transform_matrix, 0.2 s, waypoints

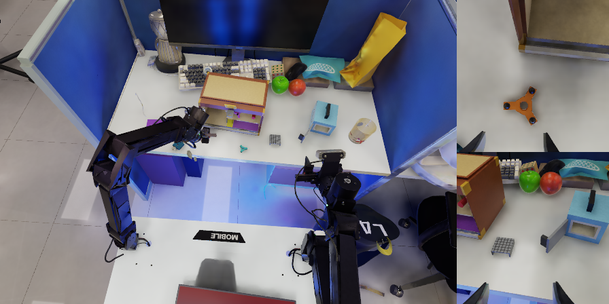R 264 -294 197, 93 13 -33, 13 -99 -1, 43. L 416 121 59, 52 -2 -86, -1 -100 2, 43. Camera -118 -21 908, 48 1 -88, 6 -100 2
right matrix: 0.333 0.131 0.934 0.264 0.031 -0.991 0.128 -0.294 0.942 -0.014 -0.334 0.197; gripper: 0.043
left matrix: 0.857 -0.005 0.516 0.416 0.004 -1.000 -0.017 0.121 0.516 0.017 -0.857 0.059; gripper: 0.043

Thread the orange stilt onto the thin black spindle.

right matrix: 0.336 0.134 0.932 0.264 0.024 -0.991 0.134 -0.294 0.942 -0.023 -0.336 0.198; gripper: 0.045
left matrix: 0.862 -0.009 0.508 0.413 -0.003 -1.000 -0.012 0.121 0.508 0.008 -0.862 0.053; gripper: 0.042
